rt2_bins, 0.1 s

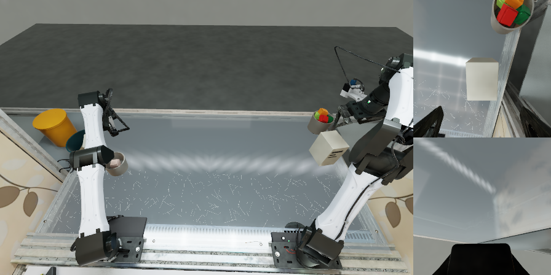R -552 -521 44, -38 -33 -87, 67 -74 -1, 50. L -386 501 229, -22 -4 -97, -19 98 1, 94. Camera 119 3 715, -65 -2 -76, -3 100 0

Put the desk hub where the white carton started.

0 128 128 129 127 128 128 76 128 128 128 128 128 128 1
